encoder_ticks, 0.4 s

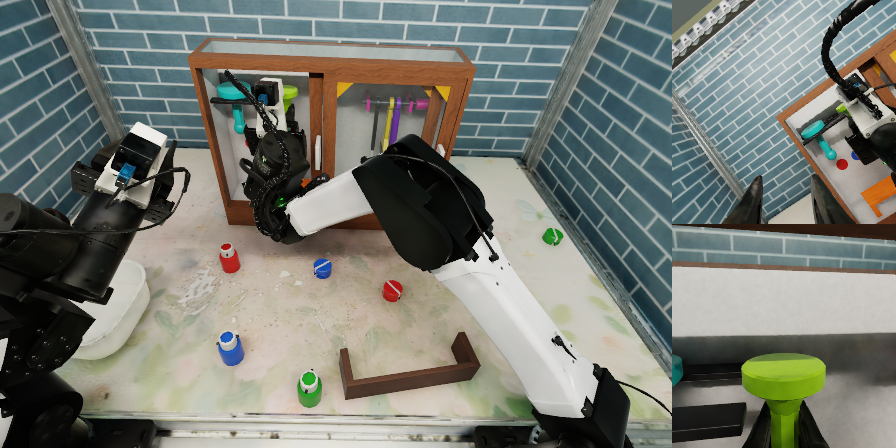R joints 51 145 101 74 53 -25, 488 76 245, 95 -11 29, -12 -99 1, 18. L joints -29 45 6 61 -16 44, 267 211 299, 92 -19 35, 5 -82 -57, 37. Camera -118 -12 522, 74 -2 -68, 1 -100 3
2623,3696,3197,2885,2650,1761,18,1716,2564,2116,2743,1864,2547,37

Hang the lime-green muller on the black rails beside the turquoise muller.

2613,3717,3229,2888,2646,1768,0,1716,2564,2116,2743,1864,2547,37
